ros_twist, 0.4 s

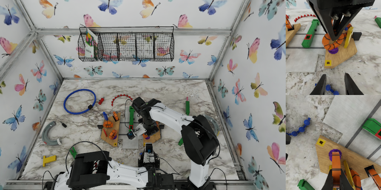R 261 -84 89, 2 2 -100, 86 51 3, 12. L 164 -89 70, 92 -1 -40, 0 -100 1, 33. Camera -122 -60 883, 63 0 -78, 0 -100 0

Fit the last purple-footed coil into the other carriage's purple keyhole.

right_twist: {linear: {x: 0.004, y: -0.004, z: 0.016}, angular: {x: 0.00, y: 0.00, z: 0.00}}
right_gripper: {position: 0.000}
left_twist: {linear: {x: 0.000, y: 0.000, z: 0.000}, angular: {x: 0.00, y: 0.00, z: 0.00}}
left_gripper: {position: 0.033}
